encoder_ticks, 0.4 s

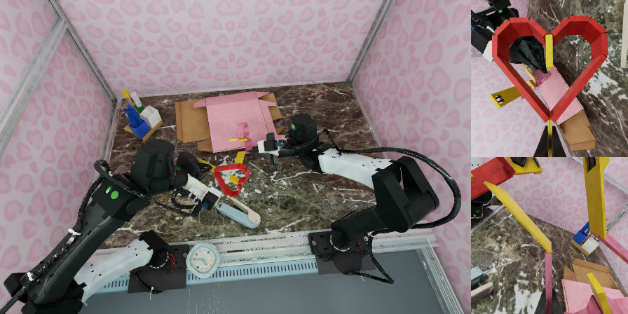R joints 26 81 40 18 -59 -46, 256 -21 196, 6 98 -20, 90 3 43, 4. L joints -43 45 58 -47 9 94, 170 103 276, 47 -67 -57, -36 44 -82, 3. Camera -164 39 869, 52 -2 -85, -8 -100 -3
2339,2968,2502,2252,1379,1522,4,1553,2565,2702,1514,2150,3122,3

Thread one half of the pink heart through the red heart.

2339,2956,2509,2264,1373,1521,0,1557,2563,2709,1518,2154,3120,0
